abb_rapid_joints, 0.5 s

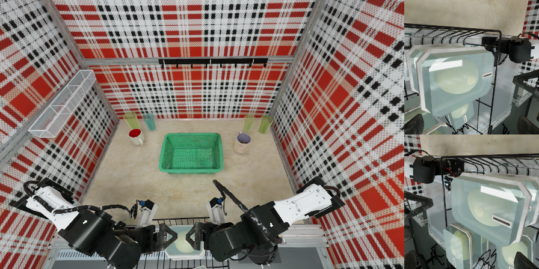R joints 112 54 63 -60 19 106, -42 -58 243, 7 68 -73, 1 -73 -68, 92. L joints -115 57 64 -62 -24 -113, -41 57 236, 15 -65 -74, 4 -75 67, 92. Camera -123 -72 866, 65 1 -76, 0 -100 -1
T_ROB_R: MoveAbsJ [112.1,53.9,63.4,-59.5,18.8,105.9], vmax, fine, tool0;
T_ROB_R: g_MoveTo 92.3;
T_ROB_L: MoveAbsJ [-114.9,56.7,64.2,-61.7,-24.1,-112.7], vmax, fine, tool0;
T_ROB_L: g_MoveTo 92.1;

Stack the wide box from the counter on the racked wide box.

T_ROB_R: MoveAbsJ [112.5,54.3,63.9,-62.6,21.0,106.7], vmax, fine, tool0;
T_ROB_R: g_MoveTo 92.5;
T_ROB_L: MoveAbsJ [-114.7,56.7,64.7,-64.2,-23.7,-112.1], vmax, fine, tool0;
T_ROB_L: g_MoveTo 92.8;
